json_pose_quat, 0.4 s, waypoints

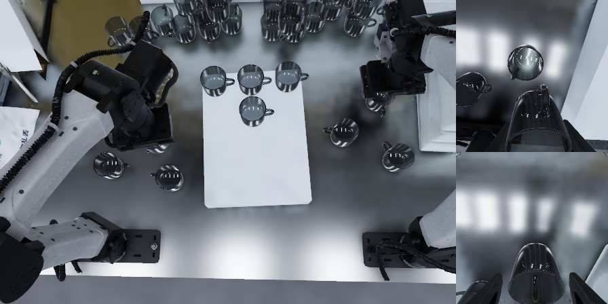R 328 -262 50, 3 0 -100, 9 -100 0, 70. L 202 205 131, 2 -1 -100, 16 -99 1, 51. Camera -15 8 851, 25 7 -96, 2 -100 -7
{"right": {"position": [0.328, -0.262, 0.050], "rotation": [0.001, -0.999, -0.043, -0.017], "gripper": 0.070}, "left": {"position": [0.202, 0.205, 0.131], "rotation": [0.004, 0.997, 0.082, 0.009], "gripper": 0.051}}

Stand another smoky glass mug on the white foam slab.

{"right": {"position": [0.323, -0.262, 0.045], "rotation": [0.001, -0.999, -0.046, -0.001], "gripper": 0.042}, "left": {"position": [0.197, 0.085, 0.125], "rotation": [0.000, 0.925, -0.379, 0.002], "gripper": 0.041}}
